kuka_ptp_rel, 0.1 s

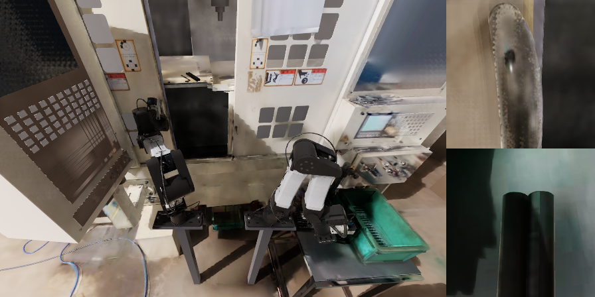R joints -103 95 11 27 -5 -6, -46 -453 86, -4 -55 -83, -100 9 -1, 23. L joints 31 58 44 8 35 4, 344 296 465, 99 -6 -9, -6 -100 0, 12. Camera -408 -1 869, 78 1 -62, 1 -100 0

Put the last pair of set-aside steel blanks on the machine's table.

R: PTP_REL {A1 0.69, A2 -5.19, A3 0.91, A4 -6.13, A5 -0.03, A6 -0.02}
R: GRIP(0.2)
L: PTP_REL {A1 -0.03, A2 0.04, A3 -0.21, A4 0.50, A5 -0.03, A6 -0.13}
L: GRIP(0.0)
